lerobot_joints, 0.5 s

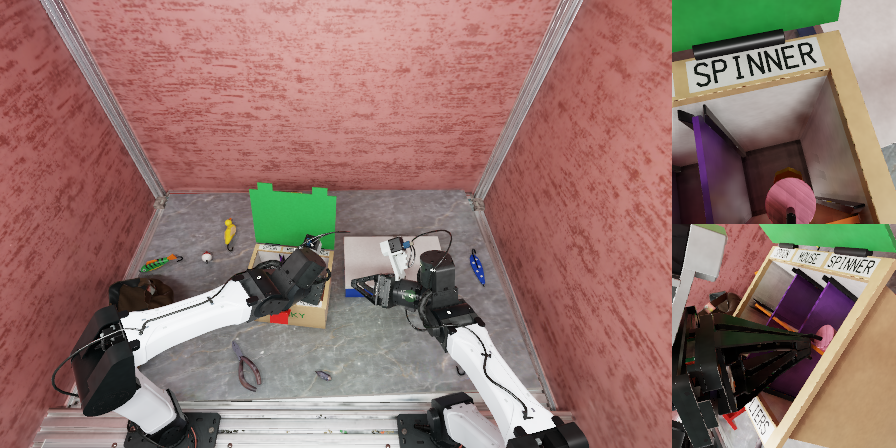R joints 12 59 38 -7 -50 28, 260 -116 220, 39 87 -32, 49 -48 -73, 35. L joints -52 93 71 -29 -20 -26, 305 -1 160, 63 -26 -74, -34 -94 4, 3. Camera -117 -56 892, 63 0 -77, 0 -100 1
{"right_j1.pos": 12.3, "right_j2.pos": 58.8, "right_j3.pos": 37.5, "right_j4.pos": -6.7, "right_j5.pos": -50.4, "right_j6.pos": 28.5, "right_grip.pos": 39, "left_j1.pos": -51.5, "left_j2.pos": 93.1, "left_j3.pos": 71.0, "left_j4.pos": -29.2, "left_j5.pos": -20.3, "left_j6.pos": -26.3, "left_grip.pos": 4}

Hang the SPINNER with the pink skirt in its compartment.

{"right_j1.pos": 12.3, "right_j2.pos": 58.8, "right_j3.pos": 37.6, "right_j4.pos": -6.7, "right_j5.pos": -50.4, "right_j6.pos": 28.4, "right_grip.pos": 39, "left_j1.pos": -51.6, "left_j2.pos": 93.4, "left_j3.pos": 71.0, "left_j4.pos": -29.2, "left_j5.pos": -20.3, "left_j6.pos": -26.3, "left_grip.pos": 24}
